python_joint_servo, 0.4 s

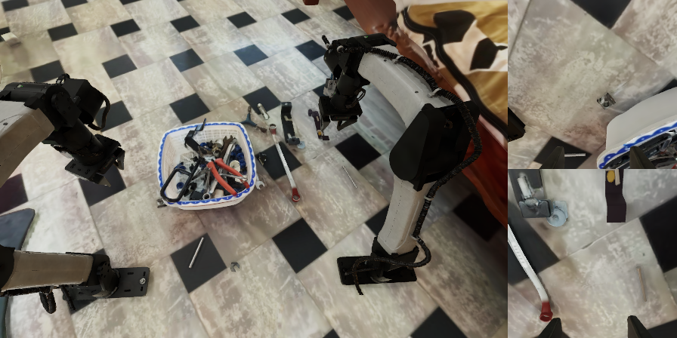R joints 13 117 112 -86 0 13, 376 -264 156, -2 0 -100, 0 -100 0, 46. L joints -7 82 74 -83 2 -72, 228 318 172, -1 -3 -100, 90 -43 0, 47. Camera -80 1 715, 50 -5 -87, -5 -100 3
right.servo_j([0.224, 2.045, 1.958, -1.501, -0.007, 0.220])
right.gripper.move(0.046)
left.servo_j([-0.115, 1.426, 1.293, -1.446, 0.027, -1.248])
left.gripper.move(0.047)

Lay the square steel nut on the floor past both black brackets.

right.servo_j([0.224, 2.056, 1.971, -1.509, -0.009, 0.215])
left.servo_j([-0.102, 1.390, 1.065, -1.258, 0.210, -1.588])
left.gripper.move(0.045)
